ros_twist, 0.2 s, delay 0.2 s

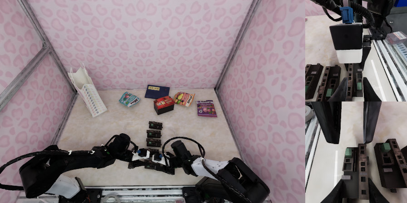R 142 -85 20, 7 77 -63, 100 -10 -1, 41. L 144 -29 83, -9 -87 -49, -99 12 -3, 29. Camera -121 -61 880, 65 0 -76, -1 -100 -1

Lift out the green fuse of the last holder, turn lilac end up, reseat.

right_twist: {linear: {x: -0.039, y: -0.056, z: -0.074}, angular: {x: -0.29, y: 0.23, z: -0.06}}
right_gripper: {position: 0.000}
left_twist: {linear: {x: -0.004, y: 0.010, z: -0.035}, angular: {x: 0.15, y: 0.08, z: 0.02}}
left_gripper: {position: 0.024}
